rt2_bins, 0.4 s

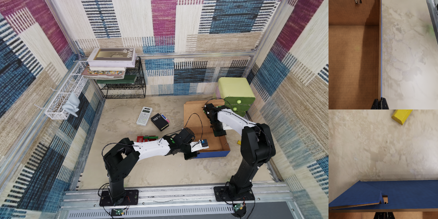R 320 -303 86, 3 -42 -91, -100 2 -4, 4. L 197 -135 95, 1 -72 -70, -100 -2 0, 2. Camera -109 46 883, 63 0 -78, -3 -100 -3

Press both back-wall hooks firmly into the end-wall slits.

0 129 128 128 129 129 111 255 128 128 128 128 128 128 255
